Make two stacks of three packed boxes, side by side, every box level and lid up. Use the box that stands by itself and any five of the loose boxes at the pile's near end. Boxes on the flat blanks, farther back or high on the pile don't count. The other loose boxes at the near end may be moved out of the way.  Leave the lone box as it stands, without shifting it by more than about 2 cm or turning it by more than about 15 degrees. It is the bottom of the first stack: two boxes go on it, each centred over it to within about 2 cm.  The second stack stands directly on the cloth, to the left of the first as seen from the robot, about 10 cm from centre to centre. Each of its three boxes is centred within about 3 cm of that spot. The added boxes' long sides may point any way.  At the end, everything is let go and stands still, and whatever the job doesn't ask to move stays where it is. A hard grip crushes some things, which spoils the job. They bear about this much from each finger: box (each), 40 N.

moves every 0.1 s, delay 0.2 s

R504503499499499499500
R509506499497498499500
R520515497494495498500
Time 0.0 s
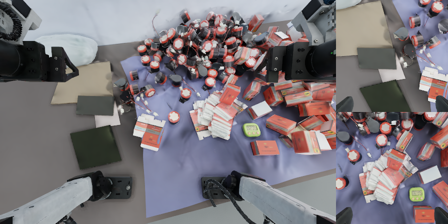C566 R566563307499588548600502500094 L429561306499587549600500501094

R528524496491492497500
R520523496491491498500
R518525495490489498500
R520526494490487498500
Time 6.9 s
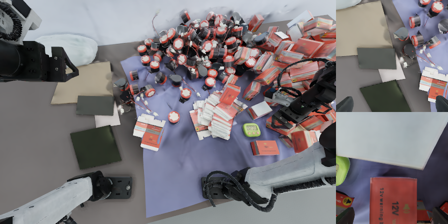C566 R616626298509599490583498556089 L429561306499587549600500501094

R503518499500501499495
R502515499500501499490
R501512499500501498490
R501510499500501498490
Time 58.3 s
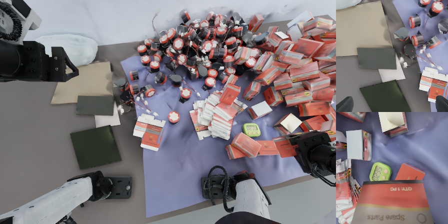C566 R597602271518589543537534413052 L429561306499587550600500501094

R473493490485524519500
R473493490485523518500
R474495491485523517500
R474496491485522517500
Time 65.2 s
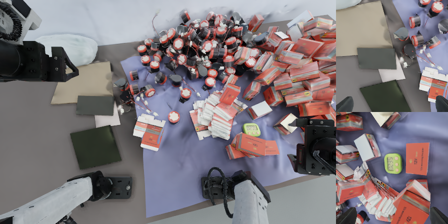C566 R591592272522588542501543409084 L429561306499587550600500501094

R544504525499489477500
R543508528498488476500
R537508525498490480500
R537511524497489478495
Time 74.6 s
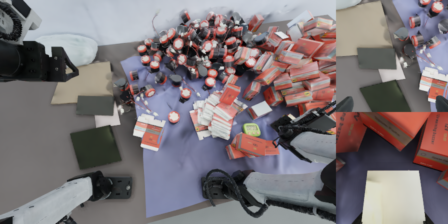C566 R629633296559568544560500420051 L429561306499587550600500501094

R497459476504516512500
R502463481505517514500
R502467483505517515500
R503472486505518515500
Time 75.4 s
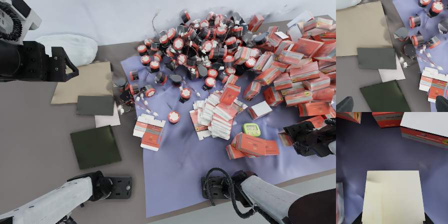C566 R622622282538588530530519407051 L429561306499587550600500501094

R510489496504517516500
R511489497504517516500
R511489499504517515500
R512490500504517515500
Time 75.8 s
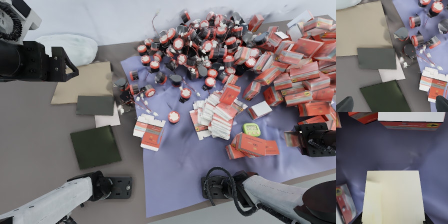C566 R622621279522594527508526404051 L429561306499587550600500501094

R511491500504517516500
R511491499504517516500
R509491499504517517500
R508491499504517517500
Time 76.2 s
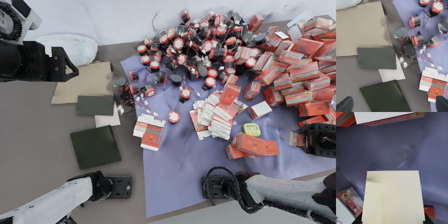C566 R624620278507596527485528405051 L429561306499587550600500501094

R507492499504517517500
R506492498504516517500
R505493497504516518500
R506494496505516518500
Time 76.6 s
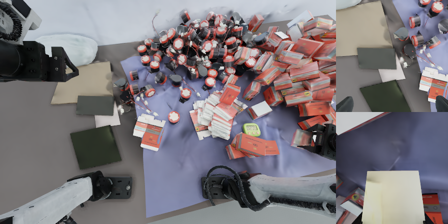C566 R625619277492595530462525411051 L429561306499587550600500501094

R506496496505517518500
R507498495505517519500
R508499495504516519500
R509501495504516519500
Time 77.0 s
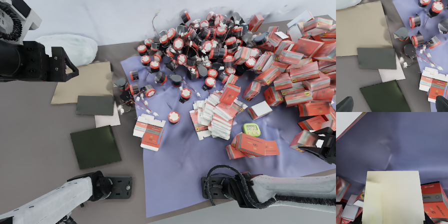C566 R626619275480591536445520419052 L429561306499587550600500501094

R509502495504516519500
R506505496504515519500
R505507498504513517500
R502504500503508512500
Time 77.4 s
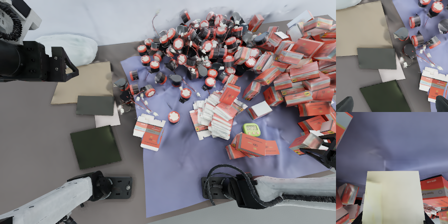C566 R629622273469584544428510431052 L429561306499587550600500501094

R501503501502504507500
R502502501501502503500
R502504500
R503507500
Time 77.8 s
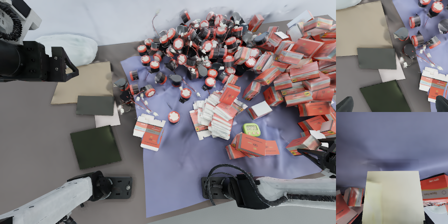C566 R630625272462577551420500440052 L429561306499587550600500501094

R503508499
R503510499
R503510499
R503509499
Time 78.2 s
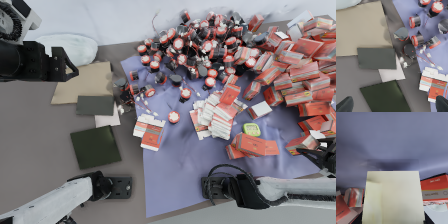C566 R629626273461576552420499440052 L429561306499587550600500501094

R503508499
R503508499
R503508499
R503507499
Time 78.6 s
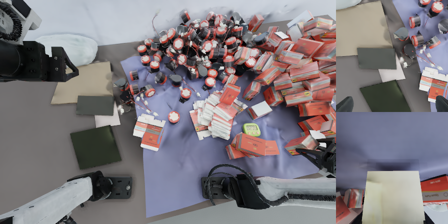C566 R629627273461576552420499440052 L429561306499587550600500501094

R503506499
R502504499
R502502499
hold
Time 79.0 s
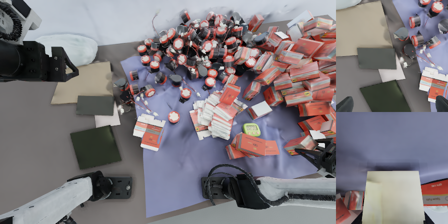C566 R630628273461576552420499440052 L429561306499587550600500501094

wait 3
R500502499
R500503499
R500505499
R499506499
R499505499500499499537
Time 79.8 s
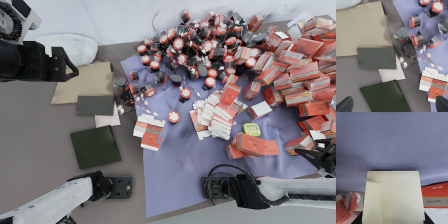C566 R630629273462576552419500441052 L429561306499587550600500501094

R499503499500499499537
R500502499500499499521
hold
hold
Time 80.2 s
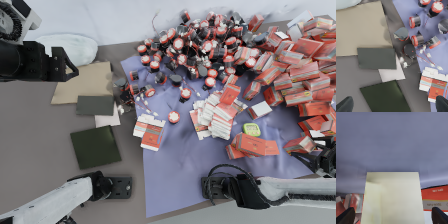C566 R630630273462576552419500441088 L429561306499587550600500501094

hold
R500501500498499498500
R500500500496499497500
R500499500491500494500
R501497499487500490500
R502493500483500486500
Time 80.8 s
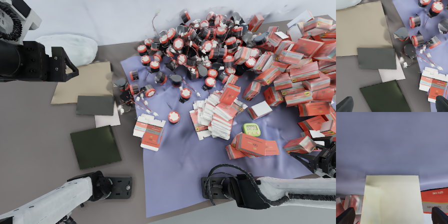C566 R630631272462577551419499441088 L429561306499587550600500501094

R506487501480500481500
R509485501479500478500
R510486499477501478500
R511488498477502478500
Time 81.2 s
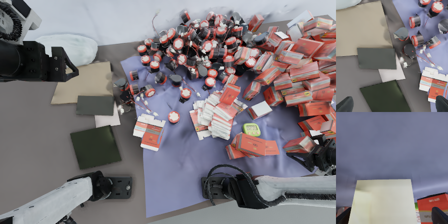C566 R628633272466585541420497440088 L429561306499587550600500501094

R512489497477503478500
R512488496477504477500
R513487496477504476500
R514485496477503475500
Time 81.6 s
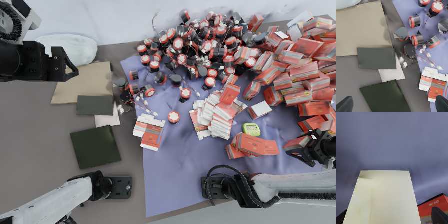C566 R627632273481596519422496438088 L429561306499587550600500501094

R515484496477503475500
R516484496477504475500
R516483496478504474500
R516482495478504474496
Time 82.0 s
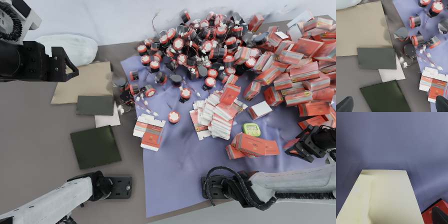C566 R626632273495600497422494437088 L429561306499587550600500501094

R515482495478504474500
R515481495478503473493
R514482495478503474495
R513485495478503475495
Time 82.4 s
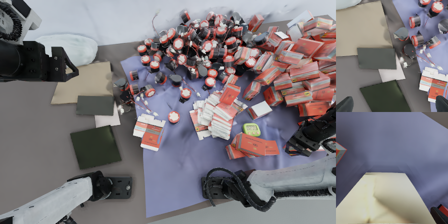C566 R627631274511596476422493438084 L429561306499587550600500501094

R513487494477503476500
R511490493480503480500
R510488492484503483500
R509485493489502486500
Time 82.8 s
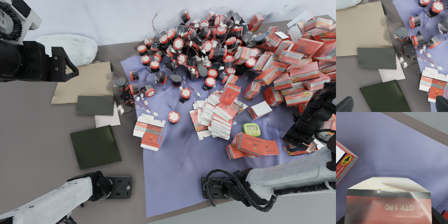C566 R628629274526588460421496439078 L429561306499587550600500501094

R508484494492501489500
R505486496493501492500
R504488496494500494500
R503489497495500495500
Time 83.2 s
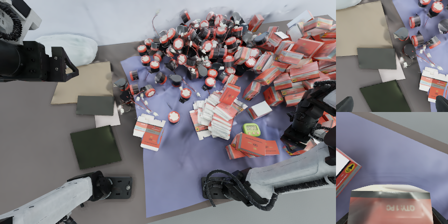C566 R629629273534581452419498441078 L429561306499587550600500501094

R503489498495499495500
R503490498496499496500
R504491499497500496500
R504493500
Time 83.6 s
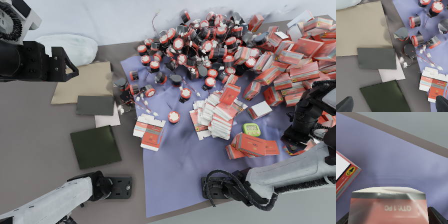C566 R629628272536579449419498441078 L429561306499587550600500501094

R503495501
R501498501
hold
hold
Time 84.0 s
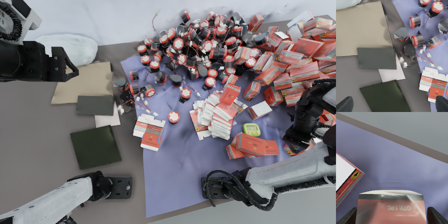C566 R630626272538576447419499441078 L429561306499587550600500501094

R500501501501499501495
R500501501501500501495
R500501501501500501490
R500501501501500501490
R500501501501500501490
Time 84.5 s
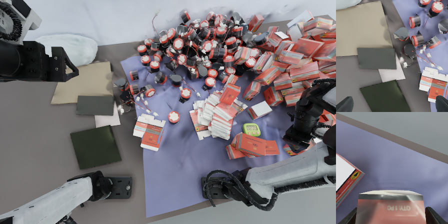C566 R630626272538576447419499441073 L429561306499587550600500501094

R500500501501499501490
R500501501501499501490
R500501501501500500490
R500501501501500500490
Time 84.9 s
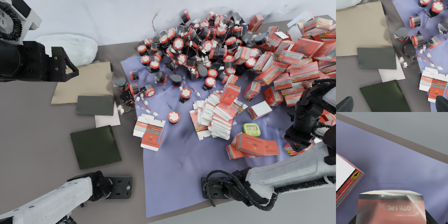C566 R630626272538576447419499441055 L429561306499587550600500501094

R500501501501500500495
R500500501501500500495
R500501501501500500495
R500500501501500500505
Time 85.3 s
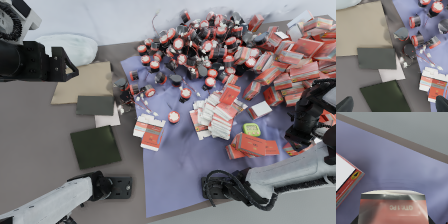C566 R630626272538576447419499441053 L429561306499587550600500501094

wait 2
R500498501
R500496501
R499489501502500501500
R499481502503500502500
R496471502510501505500
R493461501515501508500
R489458499519501511500
R487460497520501513500
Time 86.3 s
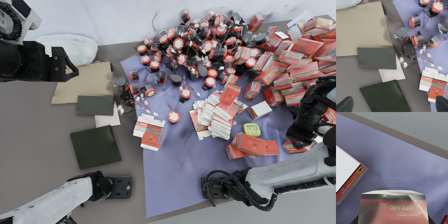C566 R630624274535580452420500441053 L429561306499587550600500501094

R484469497520500515500
R481475499520499517500
R480479500521499517500
R480480502522499516500
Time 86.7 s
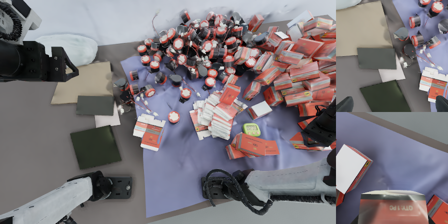C566 R628613274526592471418505443053 L429561306499587550600500501094

R480482503523499515500
R480483504524500514500
R481484505525500513500
R481485506525501513500
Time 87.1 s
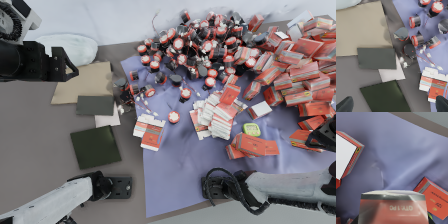C566 R624609273510599490417503445053 L429561306499587550600500501094

R480487507525501514500
R479489508525502514500
R477491508525502515500
R476492507526503515500
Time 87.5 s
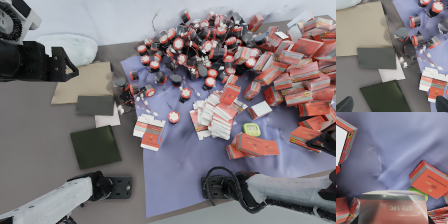C566 R622606273500600510415505448053 L429561306499587550600500501094

R473495505526504515500
R472497505526504515500
R469502503526504514500
R468504502527505514500
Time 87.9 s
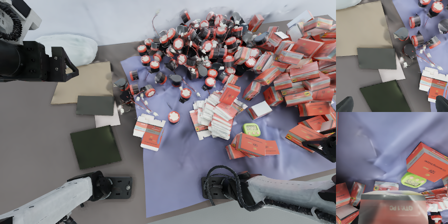C566 R618606273487593534412505454053 L429561306499587550600500501094

R465510499527506513500
R468511499526506511500
R478506502521504506500
R486505503518503502500
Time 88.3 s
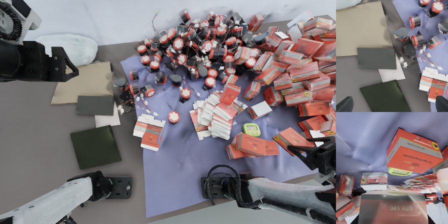C566 R609611271476582552409499459053 L429561306499587550600500501094

R491506503516503500500
R489509501514503501500
R490509501512503502500
R494505503510502501500
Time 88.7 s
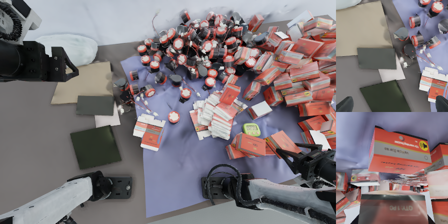C566 R601616269472571565407498463053 L429561306499587550600500501094

R497506504508502501500
R498508505506502502500
R498509505506503503500
R498510504505503503500
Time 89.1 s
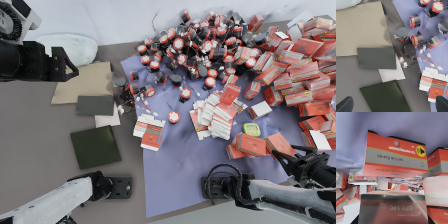C566 R600618268473568569407500463053 L429561306499587550600500501094

R498508504505503503500
R498507504505503503500
R498506504504503503500
R498504504504503503500
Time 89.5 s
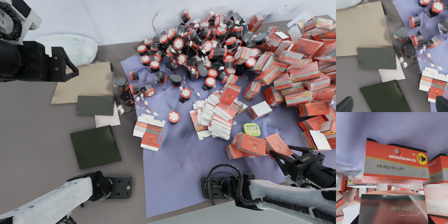C566 R600621268473567569407501463053 L429561306499587550600500501094

R498503504504503503500
R497502504504503504500
R496501504504503504500
R495501504504503504500
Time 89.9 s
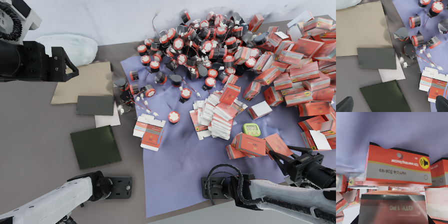C566 R600622268474567569407502463053 L429561306499587550600500501094

R495501504504503504500
R497500503504503504500
R500499502503502502500
hold
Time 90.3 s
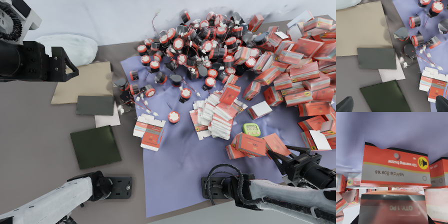C566 R599622269473565571407501463053 L429561306499587550600500501094

hold
hold
hold
hold
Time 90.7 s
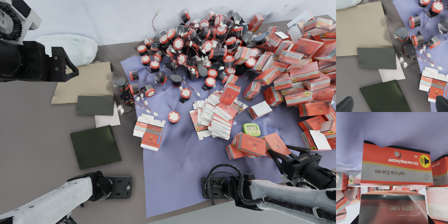C566 R600622269473563573406501465053 L429561306499587550600500501094

R499502500
R499504500
R499506500
R500506500
R501505500500500500530
R501503500500500500530
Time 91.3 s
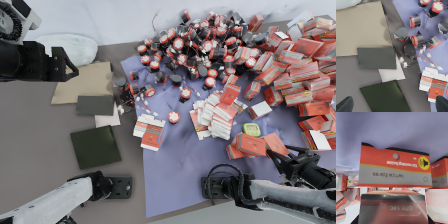C566 R599623269473563573406500465053 L429561306499587550600500501094

R501502500499500500517
hold
hold
hold
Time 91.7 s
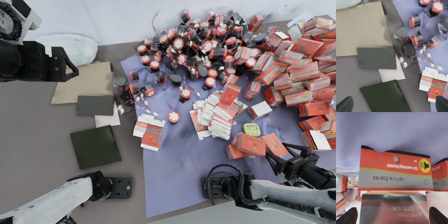C566 R599623270473563573406500465082 L429561306499587550600500501094

R501498498
R501495497
R501486496
R501477495500500500500
R499463494
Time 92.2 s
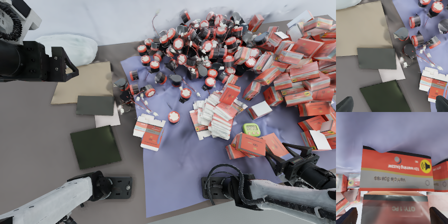C566 R599623270474563573406501465082 L429561306499587550600500501094

R496453494501499497500
R492441497502495492500
R487434499502491488500
R486443504502487485500
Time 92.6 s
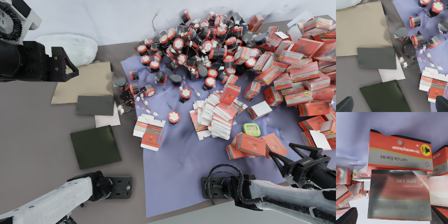C566 R601618268475563574406501467082 L429561306499587550600500501094

R486455507501484483500
R487470510500482482500
R490478512499481480500
R494483512498481478500
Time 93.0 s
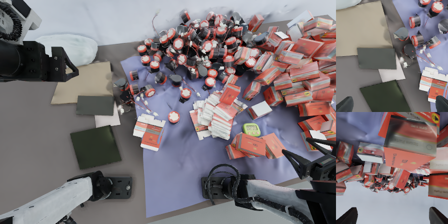C566 R600601269479565573411519458082 L429561306499587550600500501094

R497486511498481476500
R502489511498480473495
R507492512498481471495
R510493514498481469500
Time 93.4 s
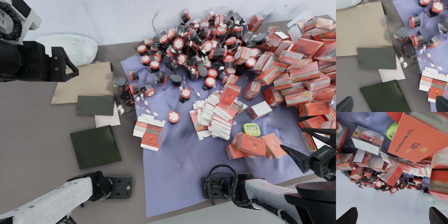C566 R597598274476567570422529445082 L429561306499587550600500501094

R512492515498481467500
R513492516498481466500
R514492517499481466500
R515491518499481466500
